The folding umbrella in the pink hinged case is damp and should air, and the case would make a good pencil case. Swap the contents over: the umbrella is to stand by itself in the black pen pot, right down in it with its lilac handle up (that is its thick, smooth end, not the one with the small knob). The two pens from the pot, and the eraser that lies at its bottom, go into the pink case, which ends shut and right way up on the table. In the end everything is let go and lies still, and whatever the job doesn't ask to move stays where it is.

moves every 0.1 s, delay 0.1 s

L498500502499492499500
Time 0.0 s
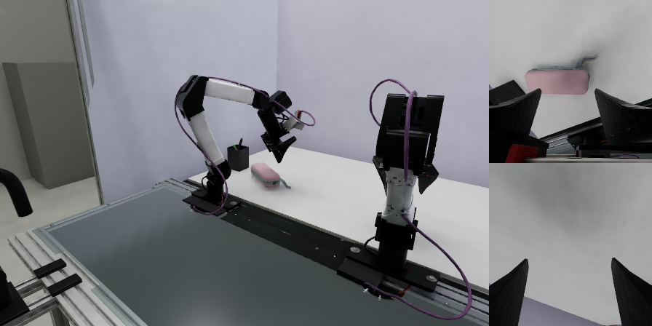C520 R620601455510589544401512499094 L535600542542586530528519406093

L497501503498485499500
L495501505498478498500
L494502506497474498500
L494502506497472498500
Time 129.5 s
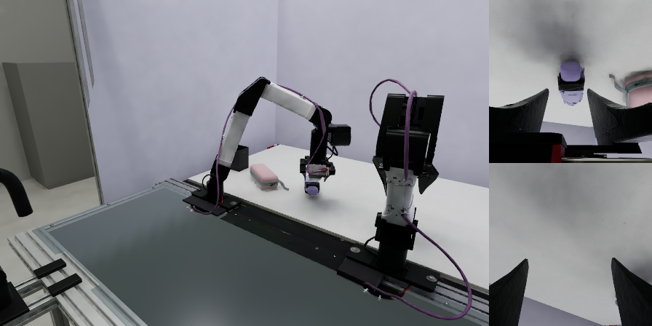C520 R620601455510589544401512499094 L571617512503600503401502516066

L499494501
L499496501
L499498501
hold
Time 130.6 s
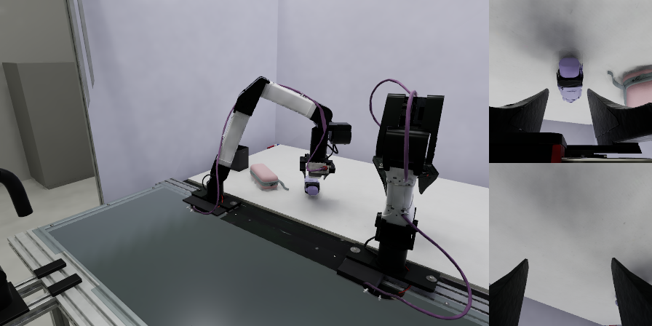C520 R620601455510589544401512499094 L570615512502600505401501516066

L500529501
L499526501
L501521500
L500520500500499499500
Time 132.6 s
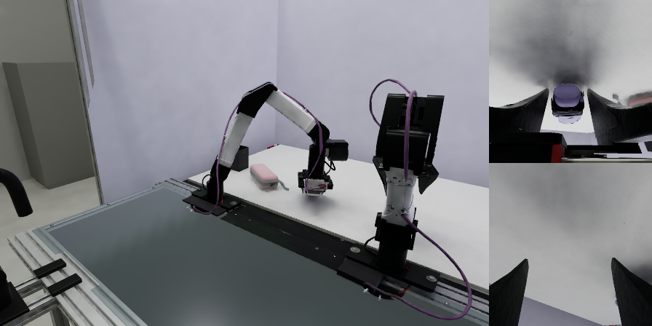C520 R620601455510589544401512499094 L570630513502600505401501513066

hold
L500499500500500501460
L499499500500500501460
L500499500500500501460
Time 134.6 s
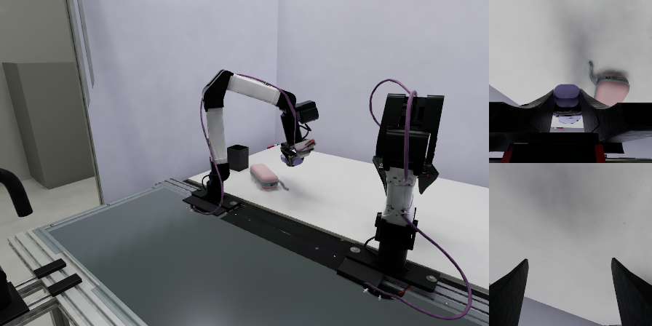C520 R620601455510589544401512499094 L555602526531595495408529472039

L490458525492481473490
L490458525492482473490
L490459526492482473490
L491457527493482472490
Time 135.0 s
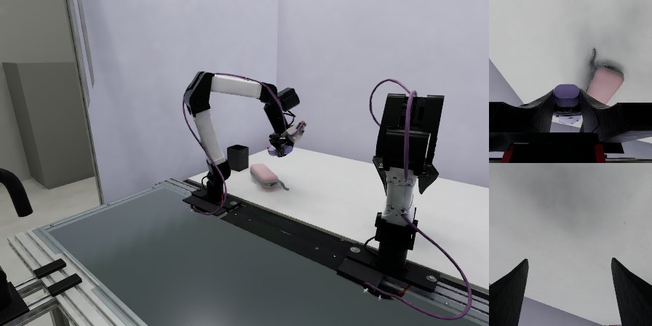C520 R620601455510589544401512499094 L547593534548587497423541451039

L491457527493483472490
L490457527494484471490
L490456528494484471490
L490456529495485471490
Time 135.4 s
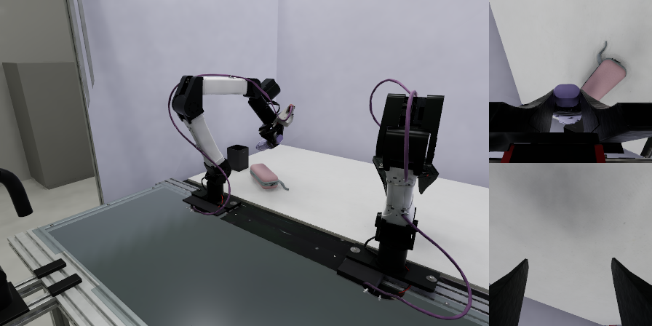C520 R620601455510589544401512499094 L538584544563577503445548432039

L491456529496485471490
L491456530497485470490
L491454531499485470490
L499460521502491475490
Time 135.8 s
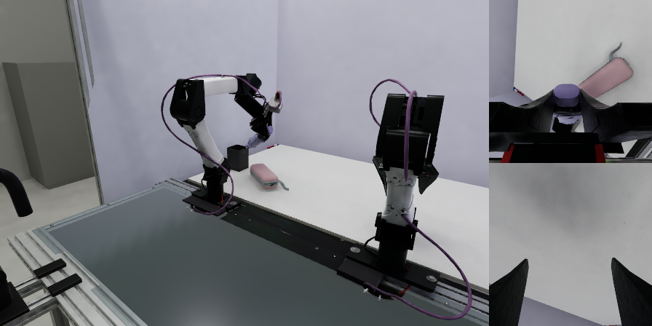C520 R620601455510589544401512499094 L530578554575565512472548417039

L498460522503492476490
L496460524503491476490
L488457531502487473490
L483455537503483473490
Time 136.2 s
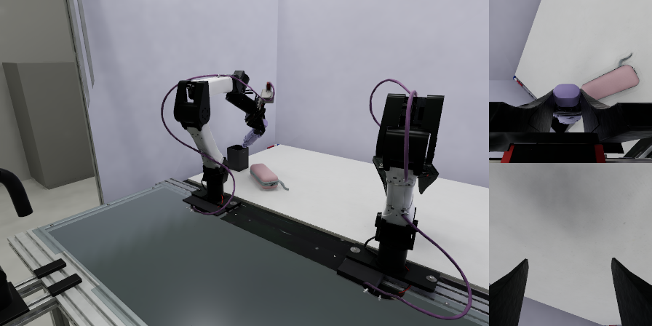C520 R620601455510589544401512499094 L524573561581554522493545411039

L484455534503484473490
L485455533504485473490
L485455532505485474490
L484456532505485474490
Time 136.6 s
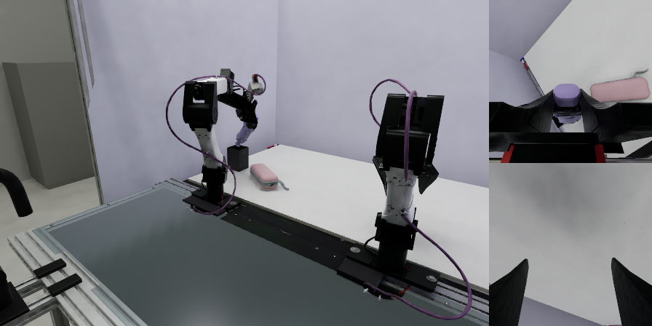C520 R620601455510589544401512499094 L515568572582542539524537410039

L483456531506485475490
L482457530506484475490
L482459529506484476490
L482460527507484477490
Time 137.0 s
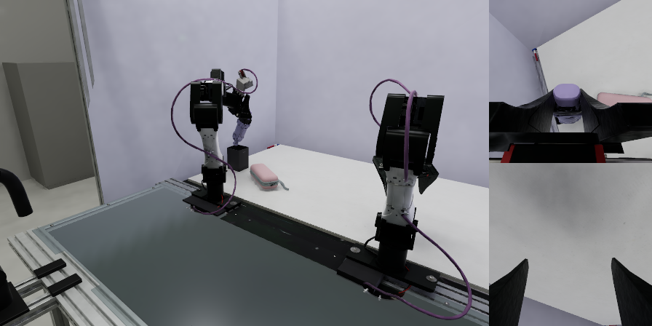C520 R620601455510589544401512499094 L508565580579531553547526415039

L482462526507483478490
L480465526507482480490
L480469525507482481490
L479472524507482483490
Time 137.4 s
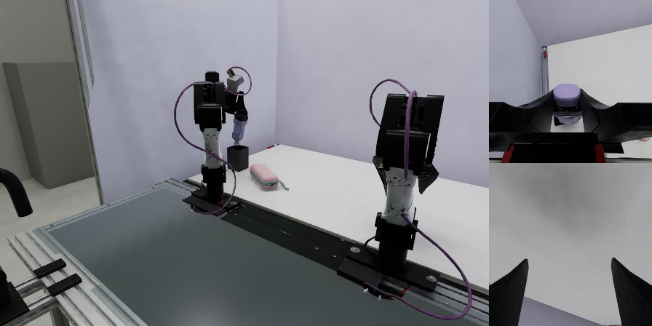C520 R620601455510589544401512499094 L501563588571520567567507427039

L485473518509487488490
L489479513510491492490
L493482509511494495490
L494486507511495496490
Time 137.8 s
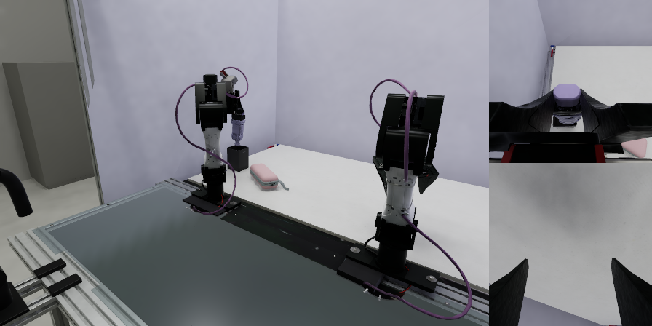C520 R620601455510589544401512499094 L497564592564516575577496436039

L494486507511496497490
L494483507512496498490
L495481507513497499490
L495482506513497499490
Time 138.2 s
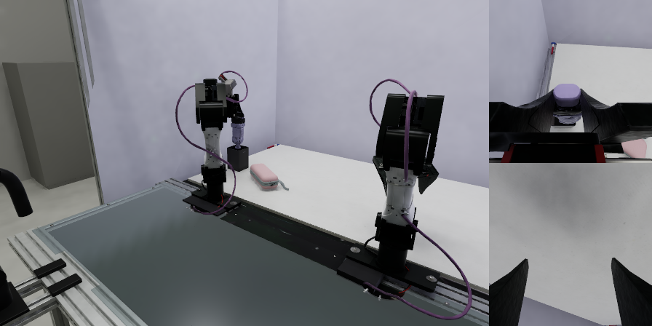C520 R620601455510589544401512499094 L497568592562516577578492438039

L495483506513497499490
L495481506512498499490
L496478506513498499490
L496474505513498500490
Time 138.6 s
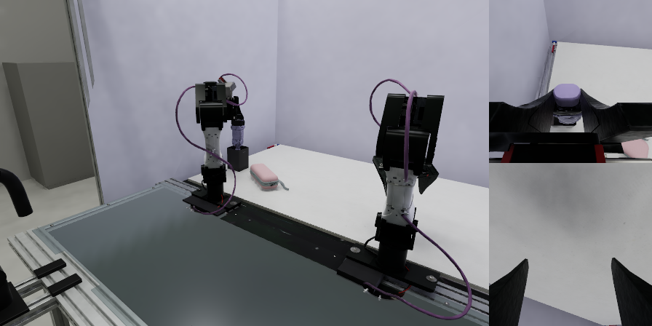C520 R620601455510589544401512499094 L496571592561516578579491440039

L497473504514499500490
L497474504513499500490
L497474503513499500490
L498475503513499500490
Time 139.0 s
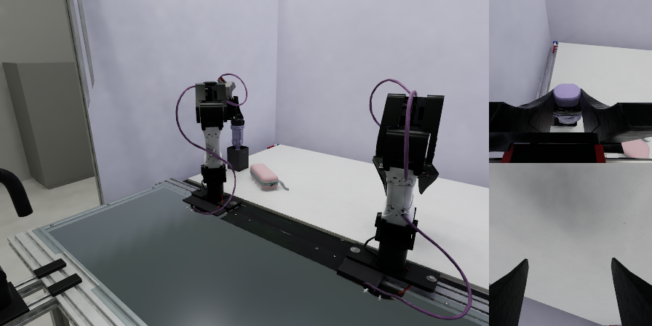C520 R620601455510589544401512499094 L496570593560515578580491440039

L498477502512500501490
L499480502510500501490
L500484502508500501490
L501489501506500501490
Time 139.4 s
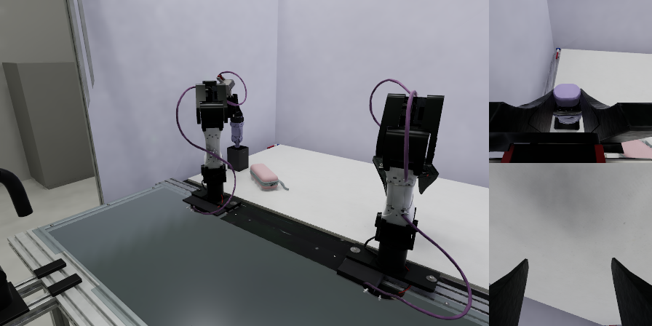C520 R620601455510589544401512499094 L495566593560509580580495441039

L501494501503501500490
L501497500
hold
L501502500
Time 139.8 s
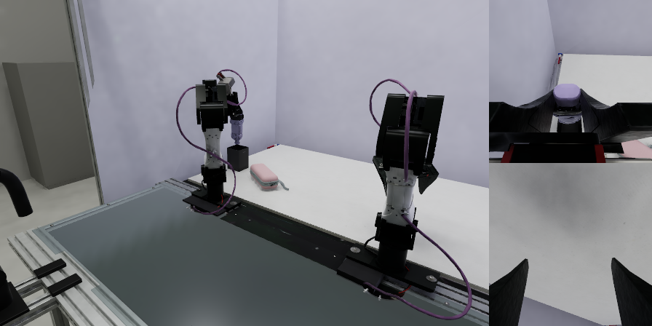C520 R620601455510589544401512499094 L495564594560506580580498440039

L501502500
L500502500
L500502500
L500502500
L500502501
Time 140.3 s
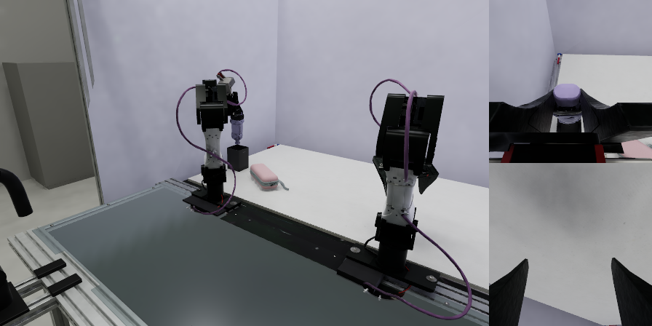C520 R620601455510589544401512499094 L495564594560506580580498440039

L500502501
L499502501
L500502501
hold
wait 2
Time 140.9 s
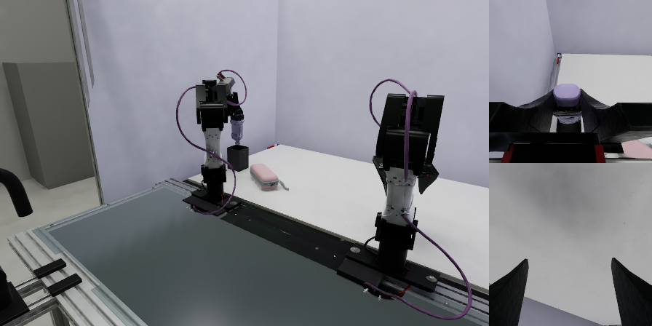C520 R620601455510589544401512499094 L495564594560506579580498440039

hold
hold
hold
hold
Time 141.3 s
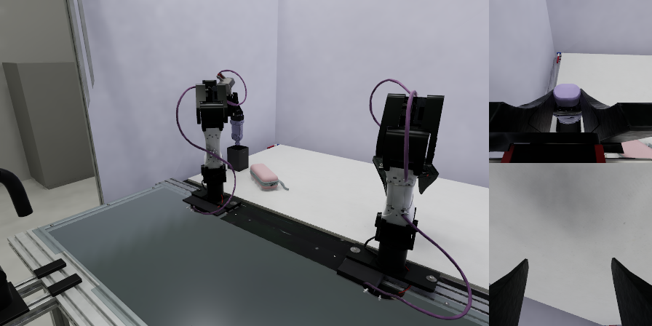C520 R620601455510589544401512499094 L495565594560507579580497440039

L499503501502499501490
L499508501503499501490
L499515501503499501490
L499522501503499501490
L499526501503499501490
L499525502504499501490
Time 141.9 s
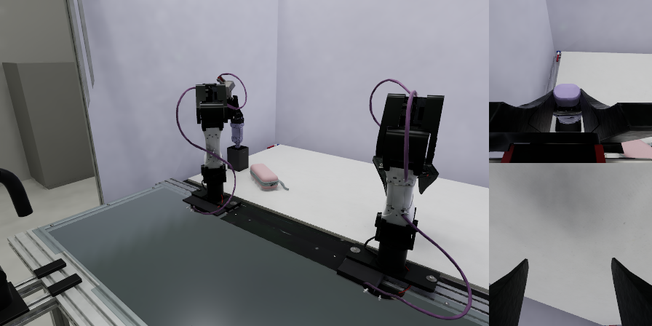C520 R620601455510589544401512499094 L495569594560507579580497440039

L499524502505499501490
L499524502505499501490
L499527501505499501490
L499527501505499501490
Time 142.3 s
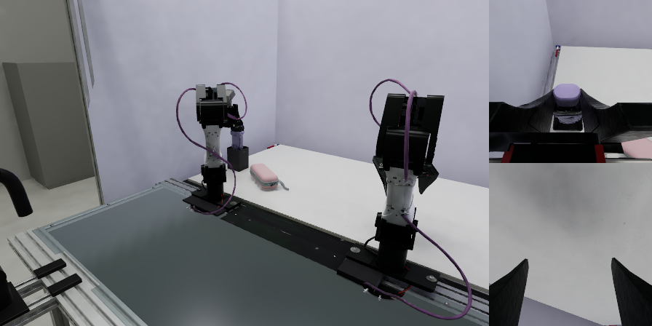C520 R620601455510589544401512499094 L496578594560508579580497440039

L499523500505499501490
L499517500505499501490
L499511500505499501490
L499509500505499501490
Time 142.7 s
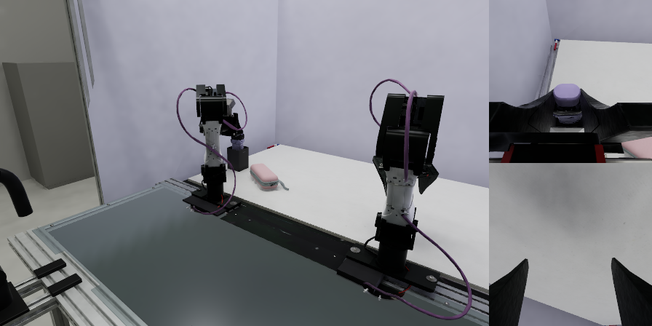C520 R620601455510589544401512499094 L496587594560508579580496440039

L499509499504499501490
L499510499
L499510498502499501490
L499510498
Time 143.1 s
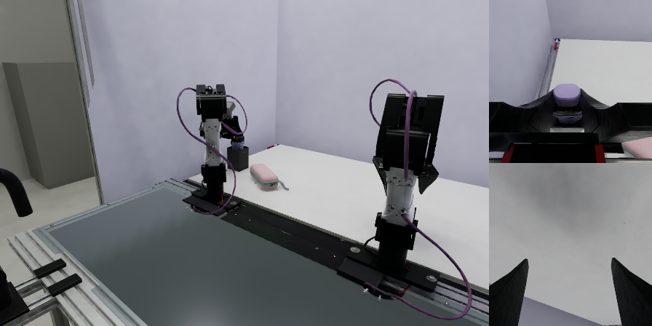C520 R620601455510589544401512499094 L496590594560507579580497440039

L499510498
L499509498
L499506498
L499503498
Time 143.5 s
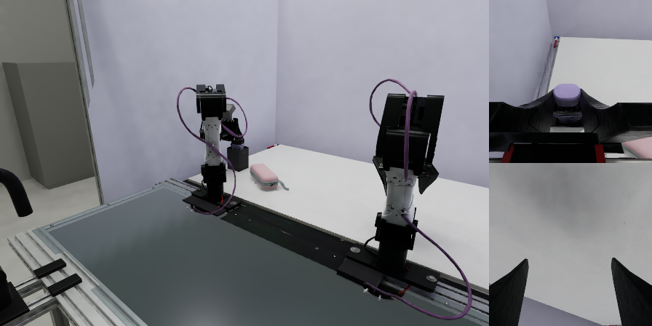C520 R620601455510589544401512499094 L496592594560508579580496440039

L499502498
L499503498
L499503497
L499503498
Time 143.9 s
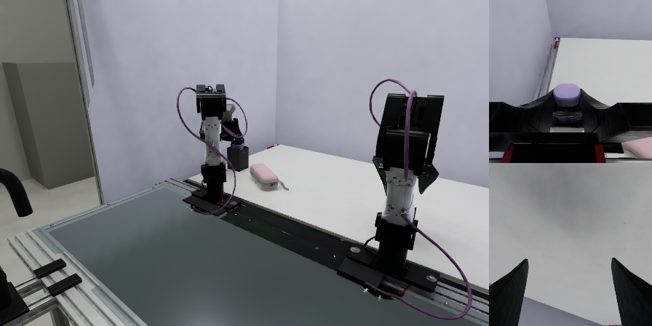C520 R620601455510589544401512499094 L496592594560507579580497440039

L499502499
L499502499
hold
hold
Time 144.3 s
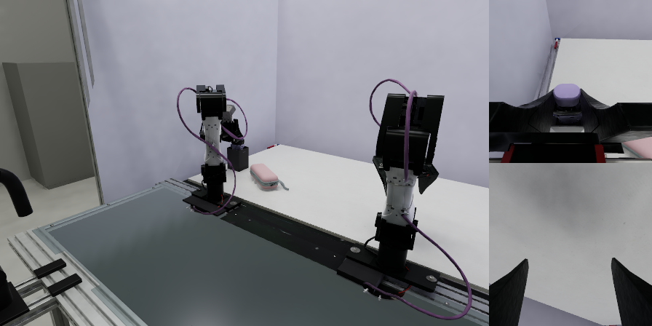C520 R620601455510589544401512499094 L496592593560506580580498440039

hold
hold
L499501500499500500540
L499501500499500500540
L500501500499500500540
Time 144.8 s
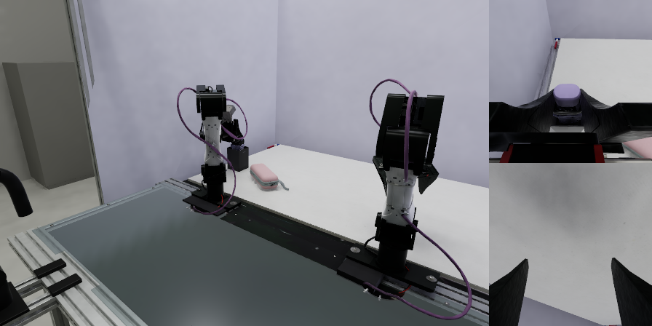C520 R620601455510589544401512499094 L496592593560506580580499440057

L500502500498500499506
hold
hold
hold
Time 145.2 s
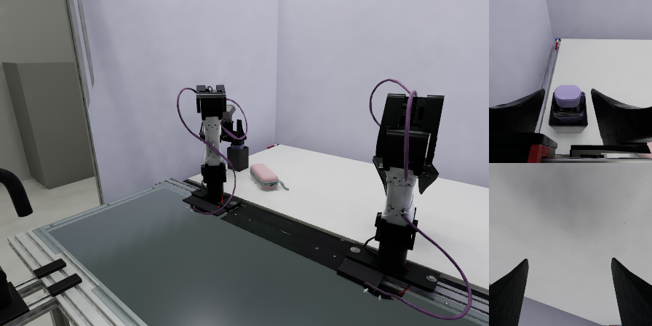C520 R620601455510589544401512499094 L496592593560506580580499440080

hold
L499495495495501499500
L498489490492501498500
L495475486493502499500
L495464485496503499500
L494462482496504498500
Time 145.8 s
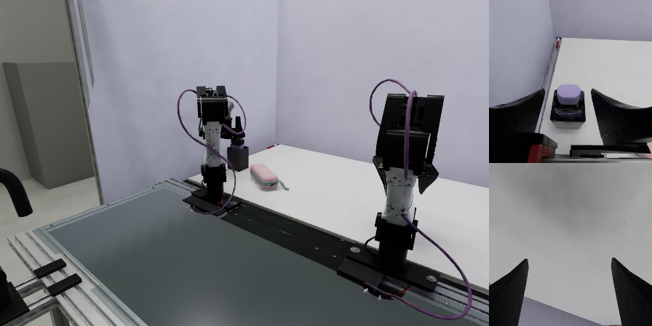C520 R620601455510589544401512499094 L493587591559507581581497441080

L494466478494505498500
L490462478496503499500
L487455479500502500500
L493468485
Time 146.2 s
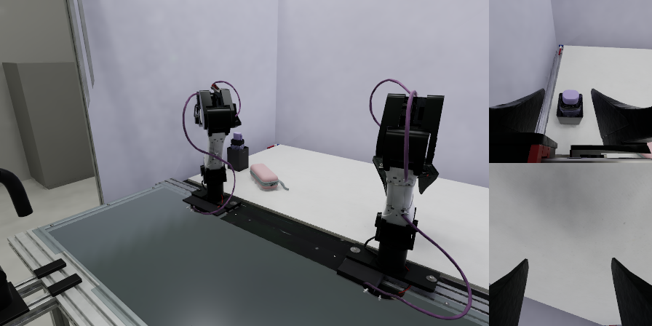C520 R620601455510589544401512499094 L489572587558506581581498442080

L499486490499503500500
L505503494496504499500
L505507497496504499500
L505504498497504500500
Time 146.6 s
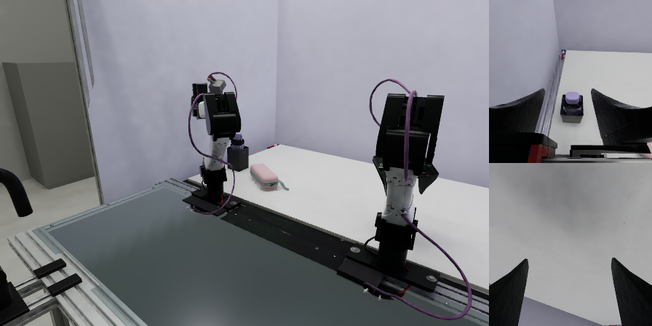C520 R620601455510589544401512499094 L486565585557504582582499443080

L505503498498503500500
L504502499
L502498499
L501497500
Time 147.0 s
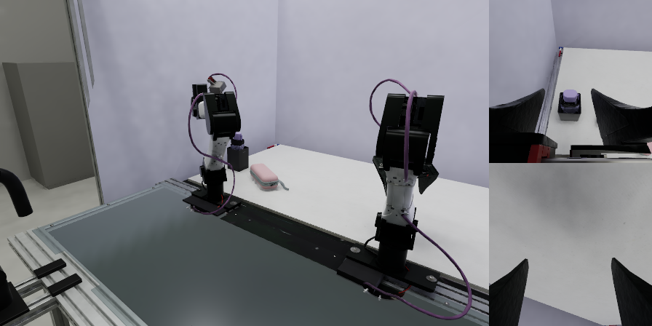C520 R620601455510589544401512499094 L487567584559506581581497441080

L501496500
L501497500
hold
hold
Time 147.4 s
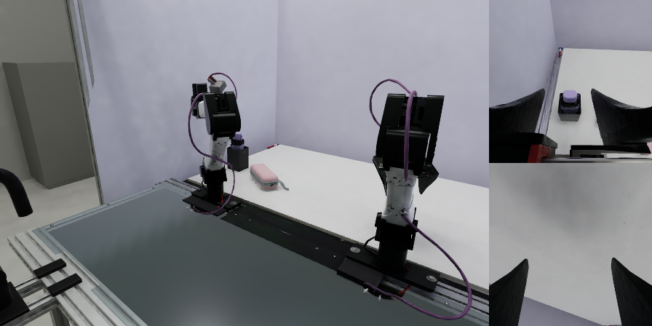C520 R620601455510589544401512499094 L487567584559506580580497441080

hold
hold
hold
hold
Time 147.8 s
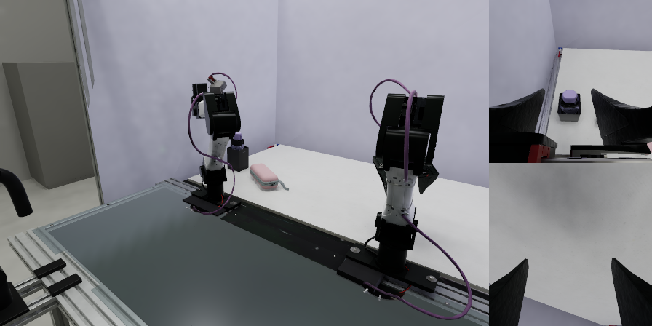C520 R620601455510589544401512499094 L487567584560506580580497440080

hold
hold
hold
hold
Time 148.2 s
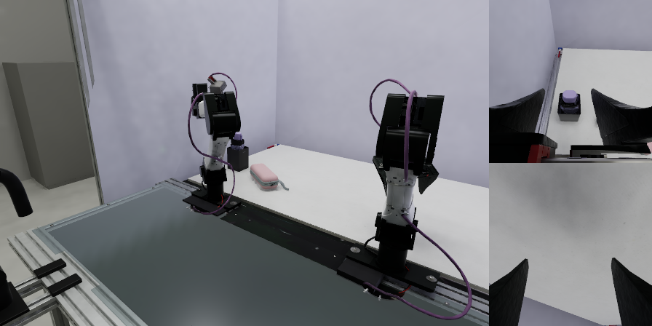C520 R620601455510589544401512499094 L487567584560506580580497440080

hold
hold
hold
hold
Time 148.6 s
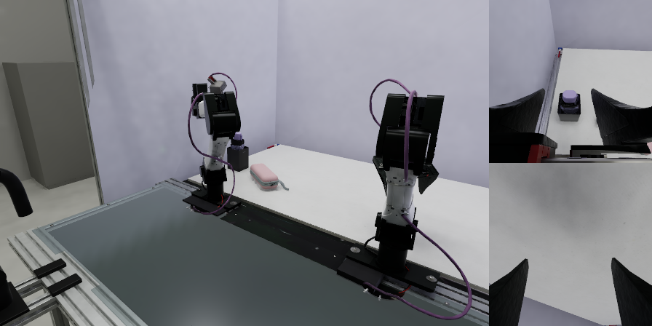C520 R620601455510589544401512499094 L487567584560506580580497440080

done
